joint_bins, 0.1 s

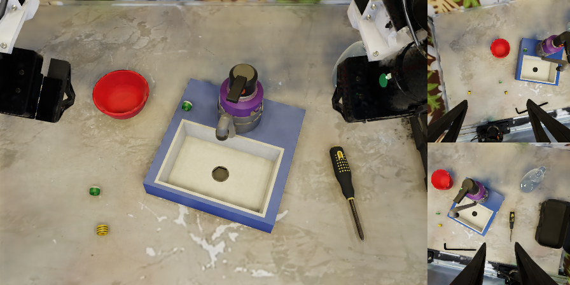R joints 24 84 98 -79 4 15, 293 -178 273, 39 11 -92, 17 -98 -4, 44. L joints -18 82 99 -81 -3 -6, 295 220 288, 42 -9 -90, -20 -98 0, 94. Camera 4 0 696, 48 0 -88, 0 -100 0

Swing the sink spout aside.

134 133 129 130 127 136 120 128 128 128 128 128 128 255
